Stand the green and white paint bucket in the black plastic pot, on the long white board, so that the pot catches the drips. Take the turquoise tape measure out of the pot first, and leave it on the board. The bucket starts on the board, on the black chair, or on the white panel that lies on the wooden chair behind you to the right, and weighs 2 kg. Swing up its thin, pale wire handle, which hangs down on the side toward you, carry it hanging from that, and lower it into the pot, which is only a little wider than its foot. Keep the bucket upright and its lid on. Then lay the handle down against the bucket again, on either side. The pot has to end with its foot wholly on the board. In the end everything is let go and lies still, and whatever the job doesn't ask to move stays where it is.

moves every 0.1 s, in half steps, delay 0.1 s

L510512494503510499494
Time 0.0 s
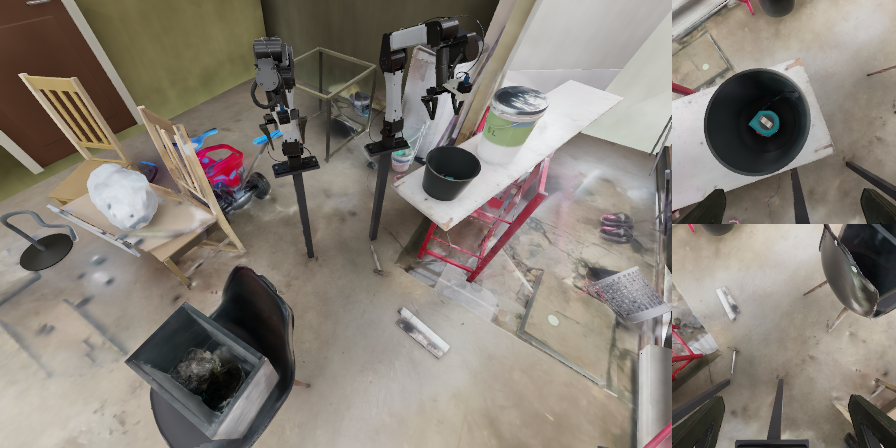C552 R462627421516587454405501469092 L592629463514588454405499469093

L517524489504520500494
L530546477507540499500
L539560469508554502500
L543570462509568500500
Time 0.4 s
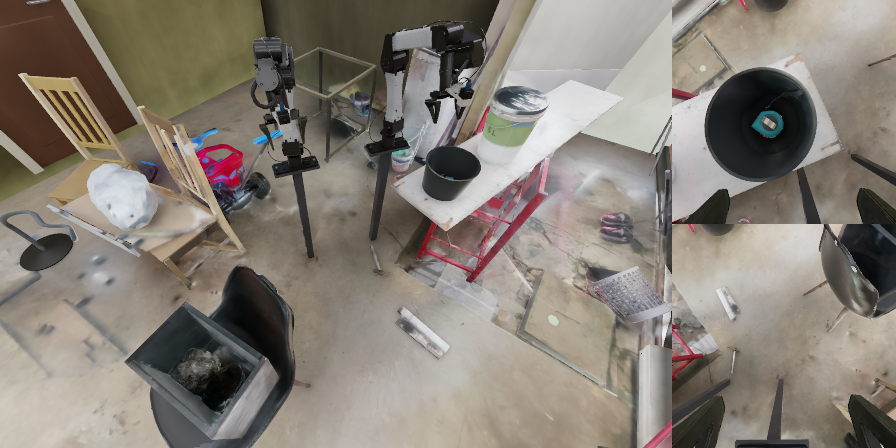C552 R462627421516587454405501469092 L596634461510590457402500478087

L543572457509576500500
L543574457504580500500
L544570455503578499500
L537568461495560497500
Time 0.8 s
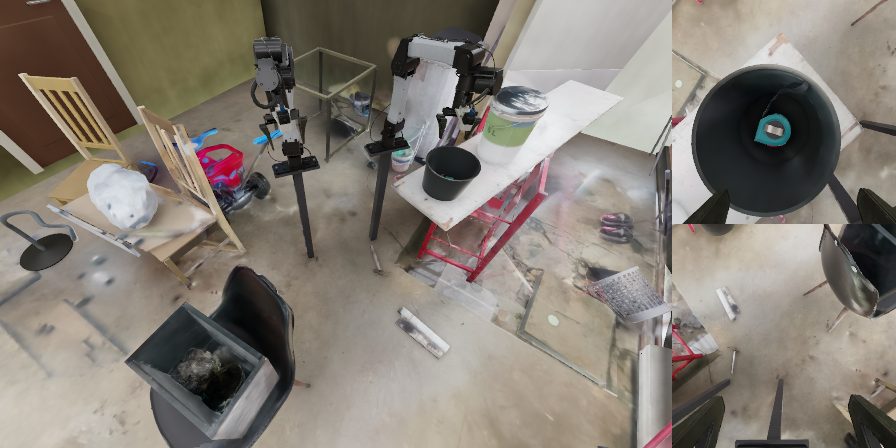C552 R462627421516587454405501469092 L604649456493594466401496511087

L529568466489544494500
L516558479490526497500
L505558491496514503500
L499536493495508504500
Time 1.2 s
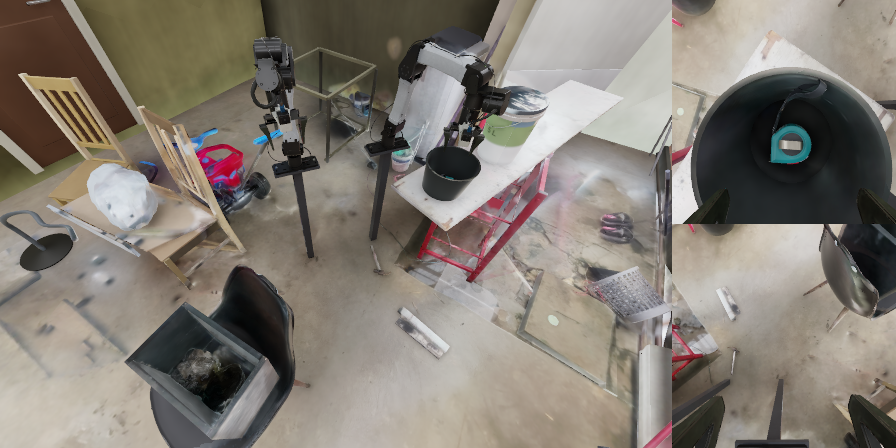C552 R462627421516587454405501469092 L609659452489594467405500530087

L498518495497504505500
L499506493495502504500
L499502493495502504500
L499502493495502504500
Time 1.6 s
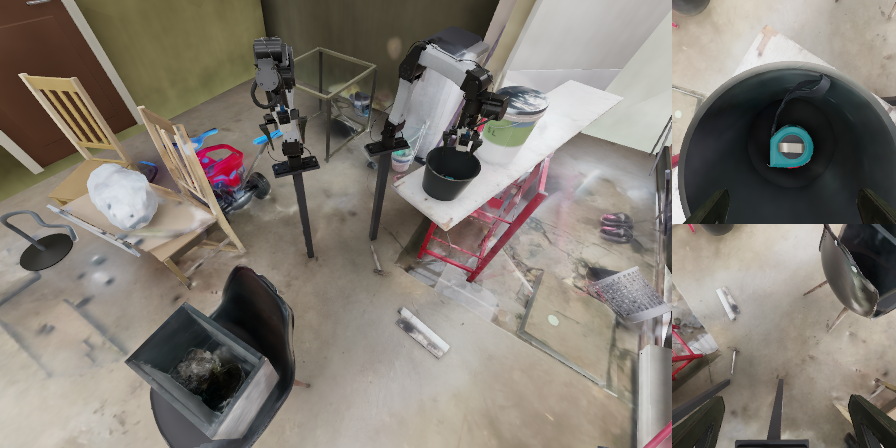C552 R462627421516587454405501469092 L609664452488594468406499533087

L499502493495500504500
L499502493
L500502496
hold
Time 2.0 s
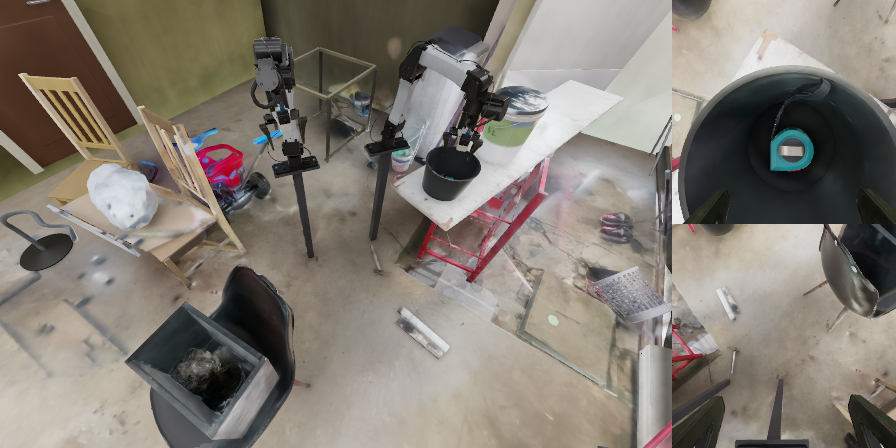C552 R462627421516587454405501469092 L609664451487593466406499534087

hold
hold
hold
L499524502
L499546502
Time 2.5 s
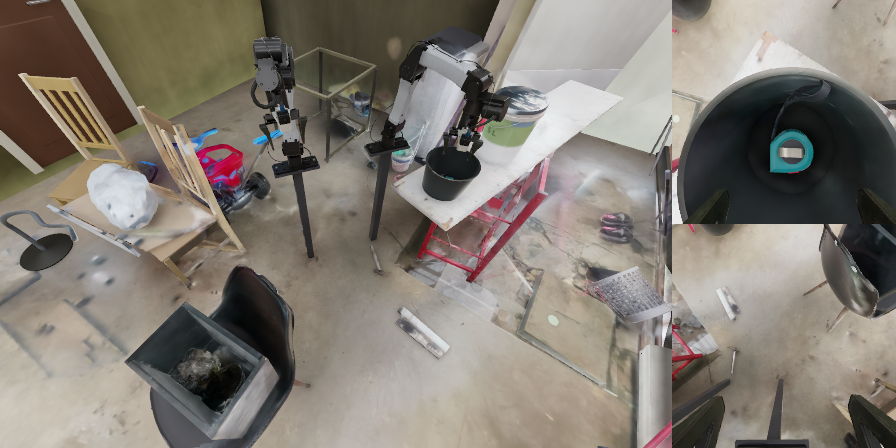C552 R462627421516587454405501469092 L609664451486593465406499534087

L495570504
L494580506
L492588507
L492590507
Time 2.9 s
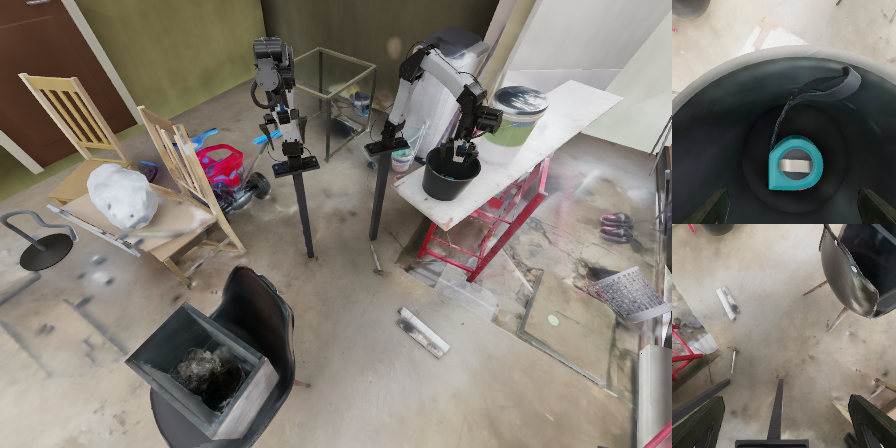C552 R462627421516587454405501469092 L610675451487593465406500534087

L493580505
L493570505
L495558504
L495552504
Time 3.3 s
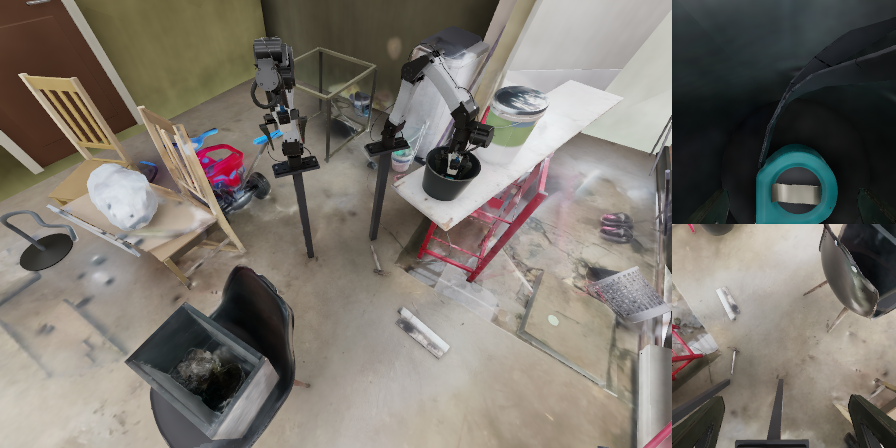C552 R462627421516588454405501469092 L609691451487593465406499534087

L495548504
L496544503
L496526503
L496512503
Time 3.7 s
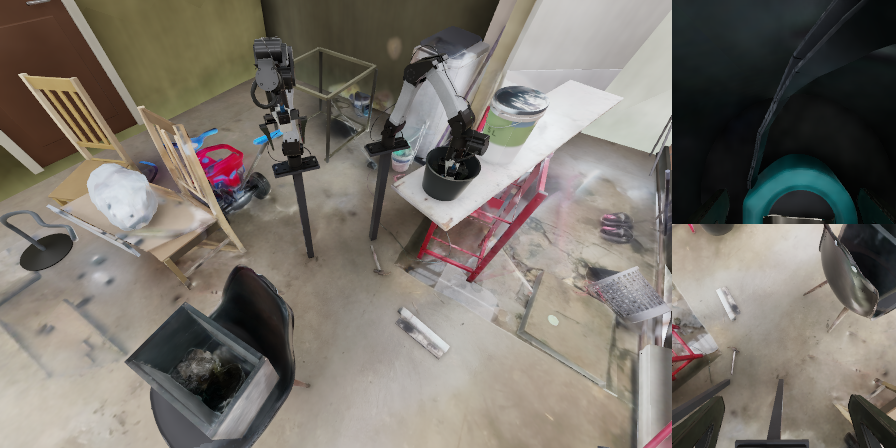C552 R462627421516588454405501469092 L609699451487593465406499533087

L496504500502500501476
L498502499500500500476
L498500499500500500489
L498502499500500500494
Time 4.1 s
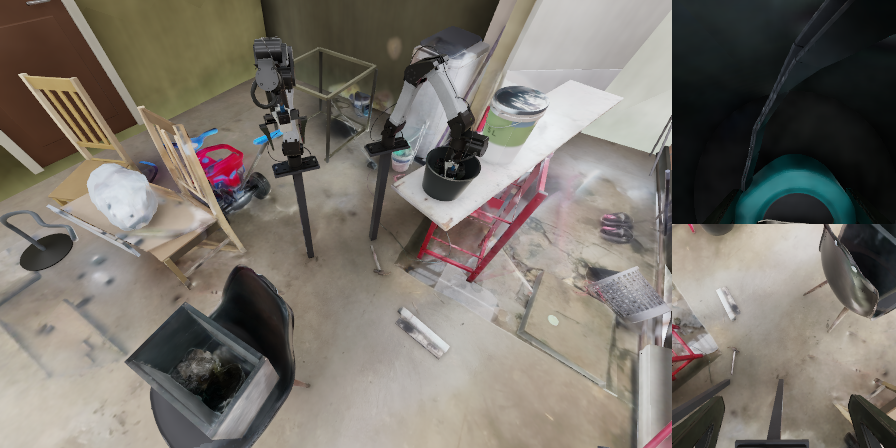C552 R462627421516588454405501469092 L609699452486593465406498533070

L498500499500500500494
L498500499500500500494
L498500499500500500504
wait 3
L500472500
L500444500
L504396497499496497500
L514350487495494493500
L528310472486492484500
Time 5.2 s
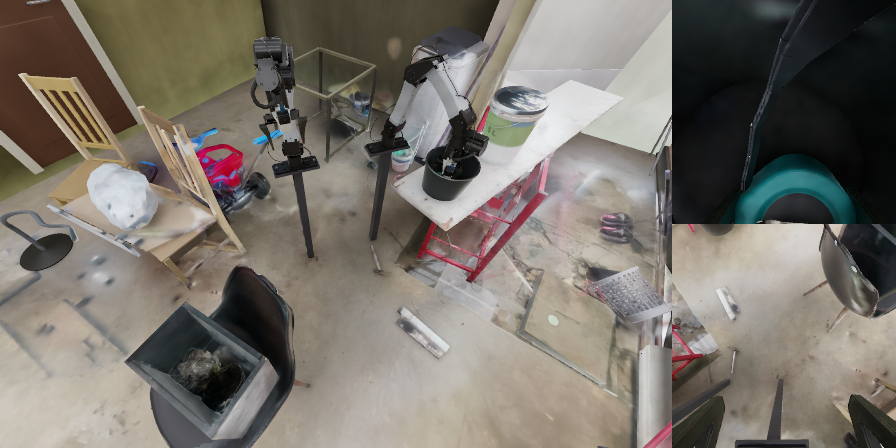C552 R462627421516588454405501469092 L605696456479594473406489532070

L532296469481492481500
L526302480483490482500
L523312490486488484500
L536336521488468485500
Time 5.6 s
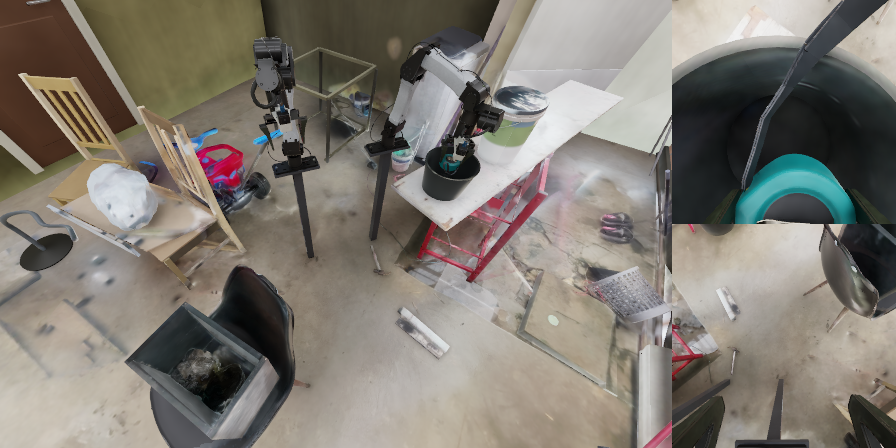C552 R462627421516588454405501469092 L607670453482594470405491529070

L552358548489452483500
L563404583494434486500
L566434598494424486500
L564454606496422486500
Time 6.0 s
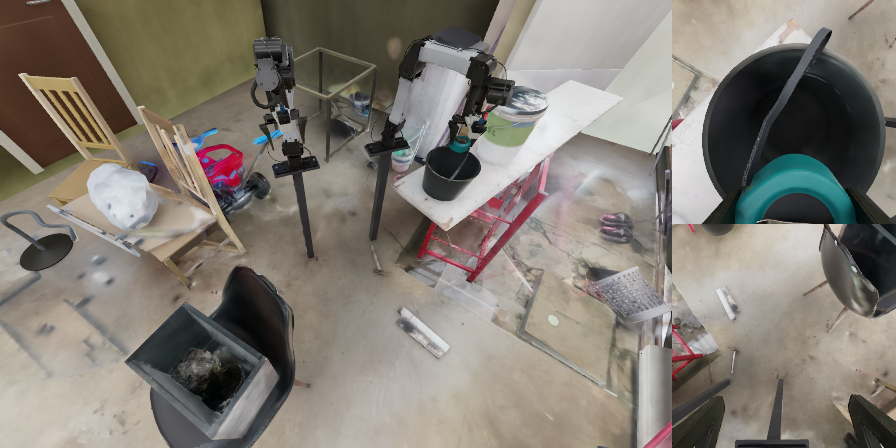C552 R462627421516588454405501469092 L615655461492593465400494505070

L559472610498420490500
L560480609499420493500
L560480609501420494500
L558494608502420492500
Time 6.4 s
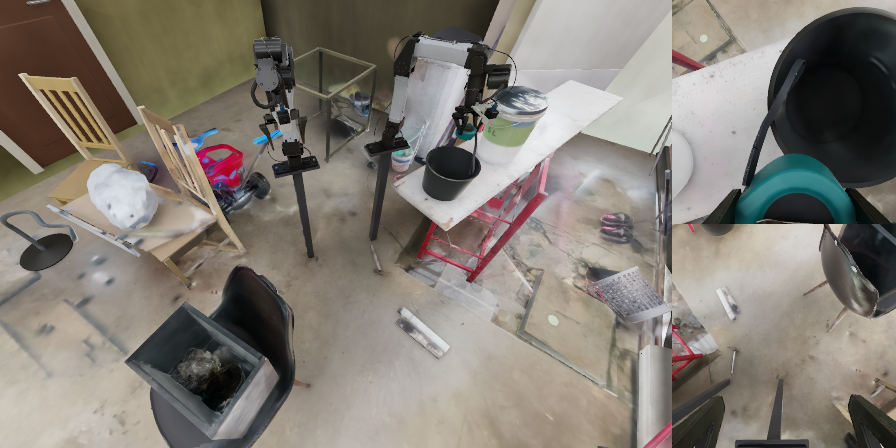C552 R462627421516588454405501469092 L626654478508594466407495464070

L558510605501420489500
L541550581502436492500
L526582557504452493500
L511606531503470495500
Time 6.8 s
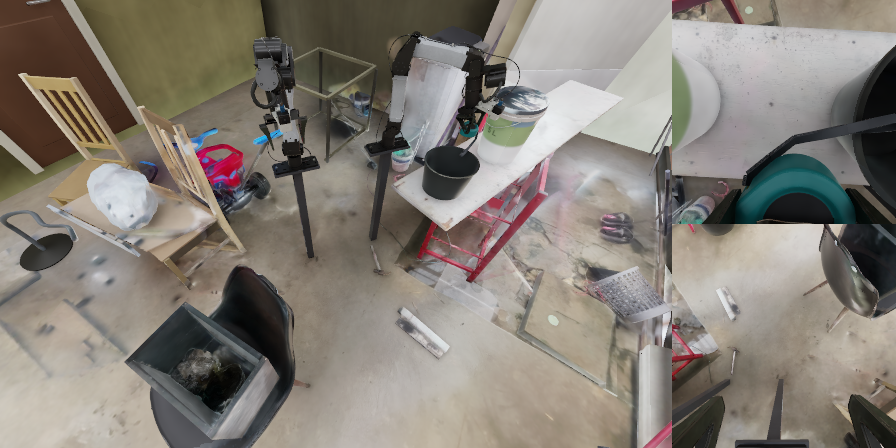C552 R462627421516588454405501469092 L636663491522593471426497433070

L504612518504480497500
L502600513503486495500
L506594510505488496500
L503578508505492498500
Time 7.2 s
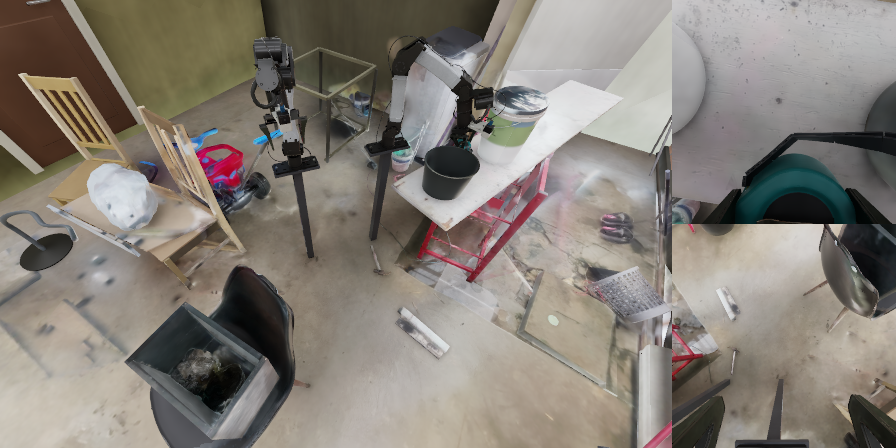C552 R462627421516588454405501469092 L637685493526593473433497426070

L503560508504492500500
L507540508504494497500
L511532506505496496500
L510530507505496496500
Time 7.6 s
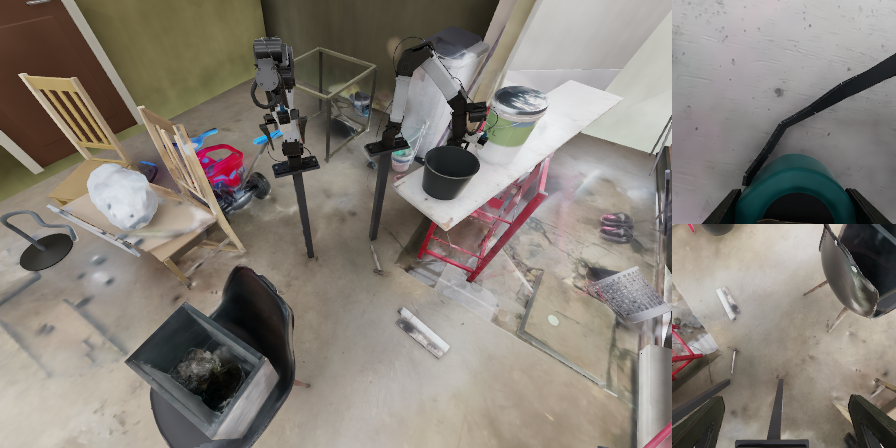C552 R462627421516588454405501469092 L636697494525593474435497425070

L508530506505496496500
L508516506504498497500
L508506506
L503506508504498500519
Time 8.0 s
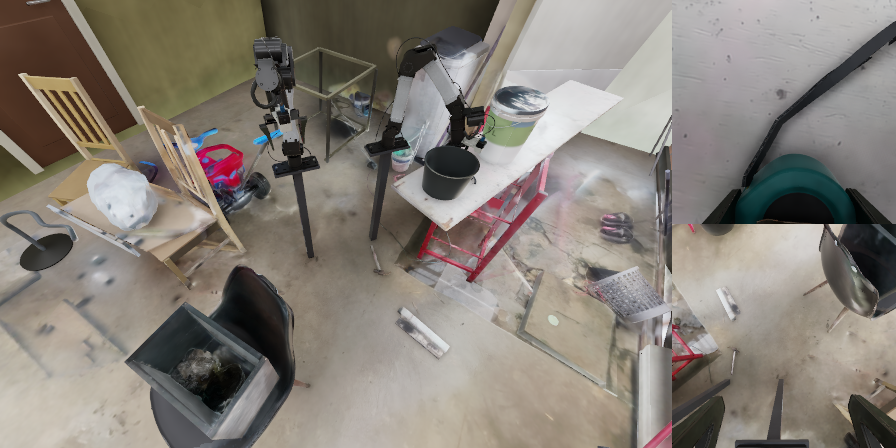C552 R462627421516588454405501469092 L637701493527593474435497424070

L503506506504498500519
L503504506504498500512
L505498507
L506496506
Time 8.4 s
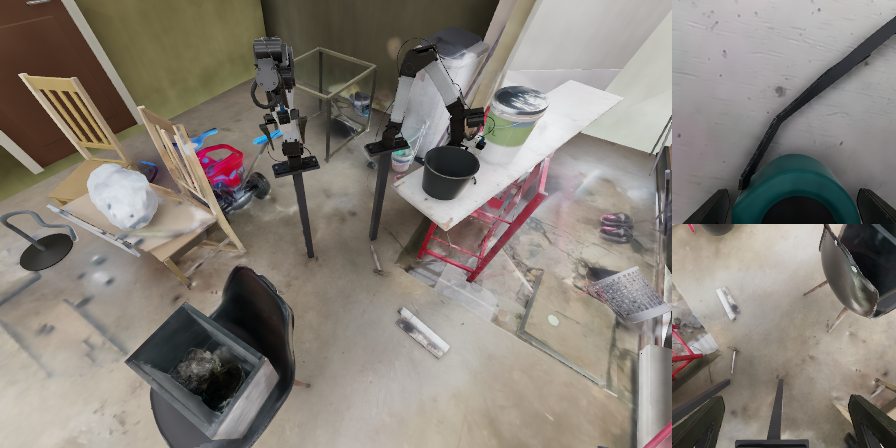C552 R462627421516588454405501469092 L637702494526593474435497424087

L504496505
L505496503
L504496502
L504496500
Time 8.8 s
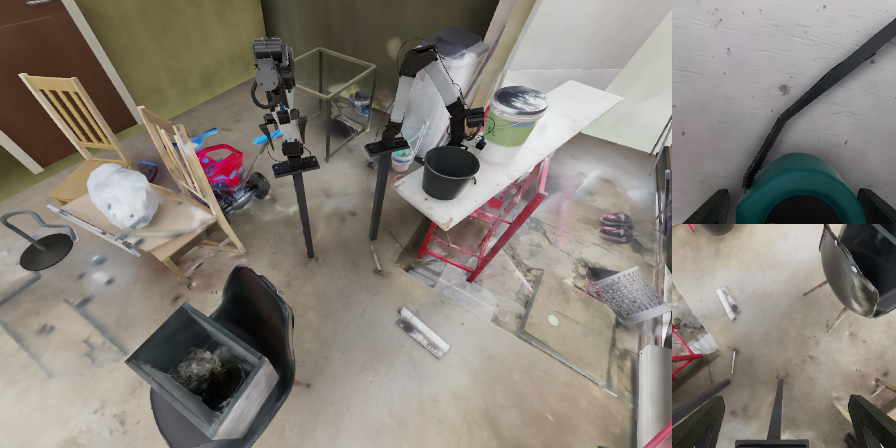C552 R462627421516588454405501469092 L637702494526593475435498424088

L504496500
L503496499
L504496497
L504496497
L503496499
L503496499
L503496499
L503496499
L503496499
L501496498
hold
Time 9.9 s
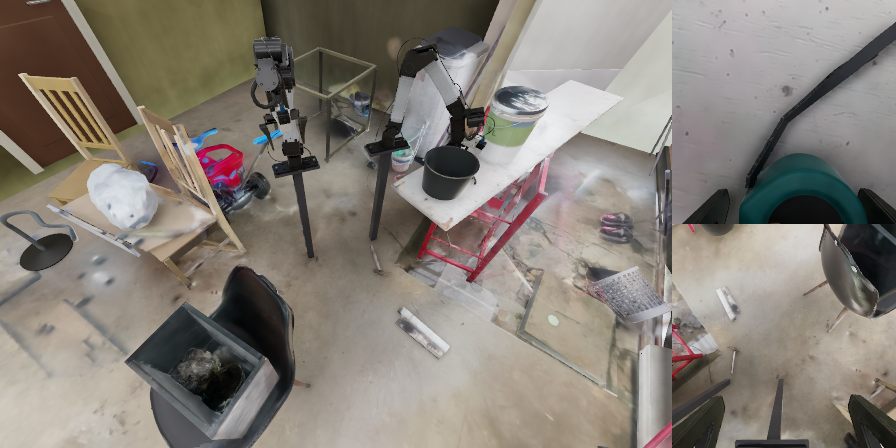C552 R462627421516588454405501469092 L637702494527593476436499424088

hold
L493472505
L485446512
L480412517490494493500
L485390519482486486500
L485400519466472487500
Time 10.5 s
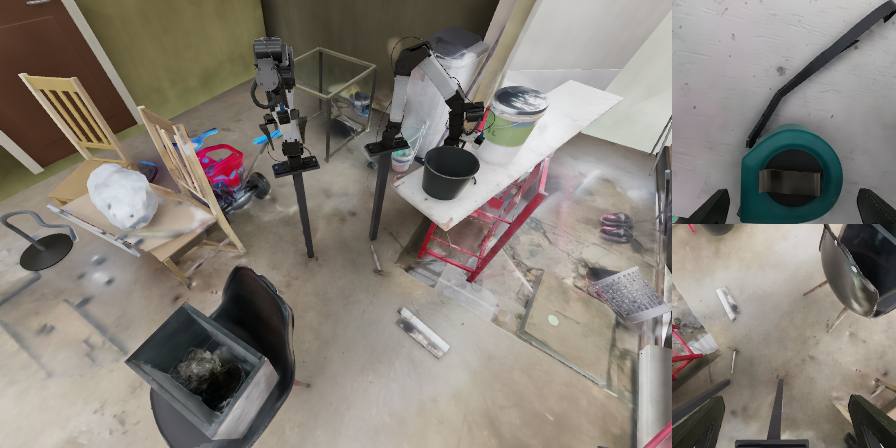C552 R462627421516588454405501469092 L633694497525594477437497422088

L487418516452460488500
L481440515443454492500
L469458511439454500500
L472466506436454502500
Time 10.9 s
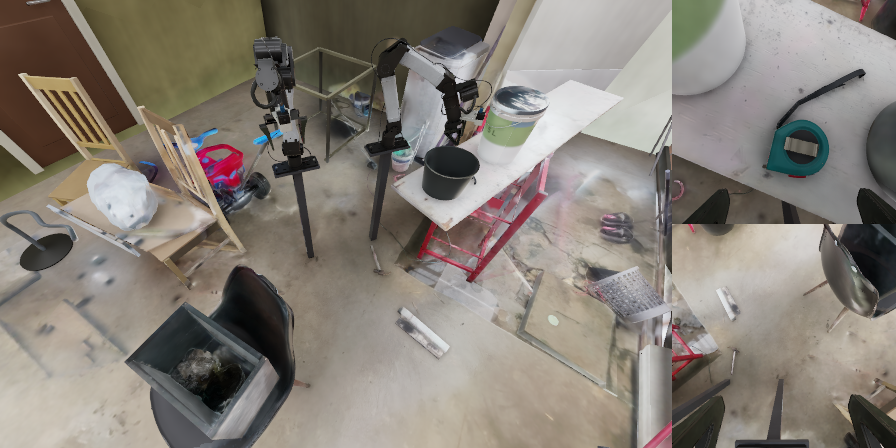C552 R462627421516588454405501469092 L633679503541584465455486412088

L479468505433454503500
L485470508430454504500
L489472508430456504500
L494474511429456506500
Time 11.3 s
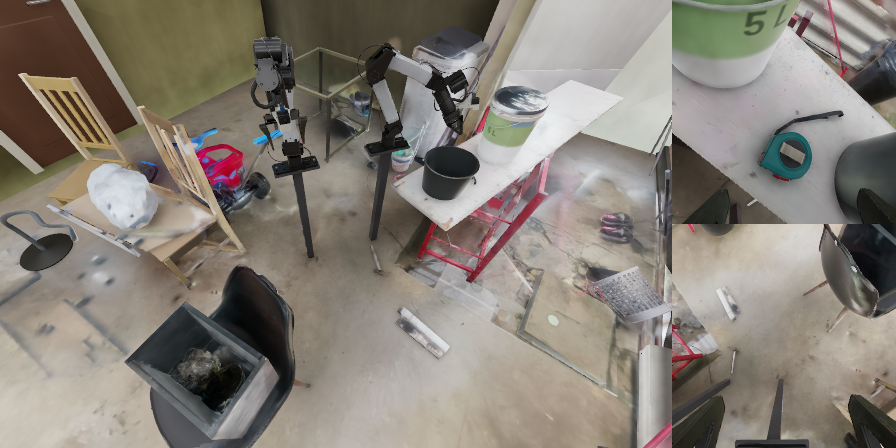C552 R462627421516588454405501469092 L632672507556570455478460411088

L497476514428458507500
L500480521427458509500
L502482522426460511500
L505484525425460513500
